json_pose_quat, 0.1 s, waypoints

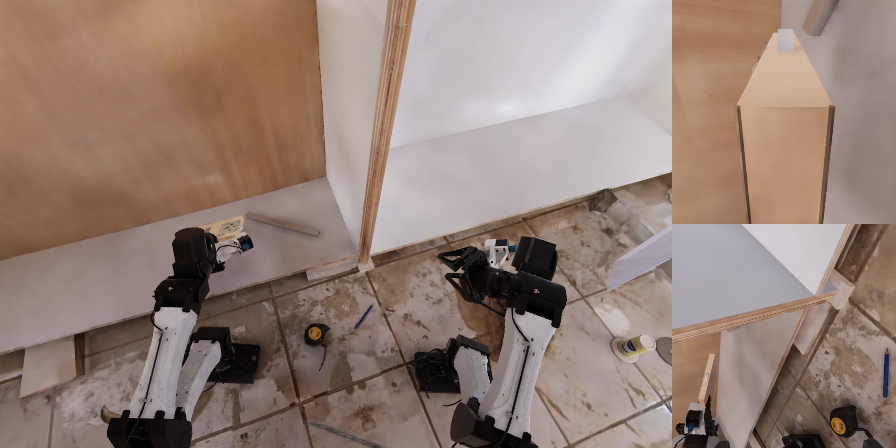R 166 -241 292, 56 56 -61, -43 -43 -79, 60. L 252 340 220, 82 17 -55, -51 -23 -83, 15. Camera -184 4 992, 54 1 -84, 4 -100 1
{"right": {"position": [0.166, -0.241, 0.292], "rotation": [0.409, -0.829, 0.342, -0.171], "gripper": 0.060}, "left": {"position": [0.252, 0.340, 0.220], "rotation": [0.347, -0.716, 0.512, -0.323], "gripper": 0.015}}

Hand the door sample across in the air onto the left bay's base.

{"right": {"rotation": [0.410, -0.827, 0.343, -0.171]}, "left": {"position": [0.252, 0.377, 0.216], "rotation": [0.356, -0.713, 0.519, -0.309], "gripper": 0.000}}
